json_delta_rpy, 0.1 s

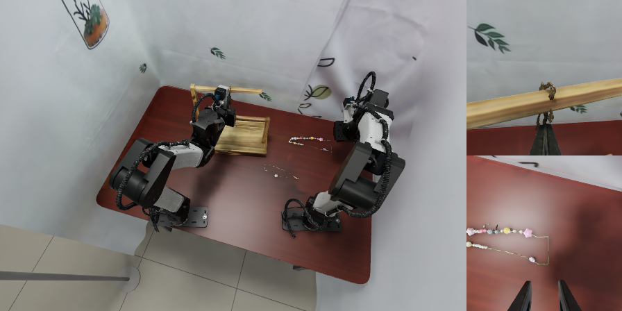R 287 -339 105, 36 1 -93, 0 -100 -1, 26. L 370 67 196, 95 -31 -4, -31 -95 0, 1. Camera -198 25 862, 46 2 -89, 3 -100 -1

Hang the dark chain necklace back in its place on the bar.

{"right": {"grip": 0.28}, "left": {"position": {"x": 0.1, "y": 3.0, "z": -0.1}, "grip": 0.00}}
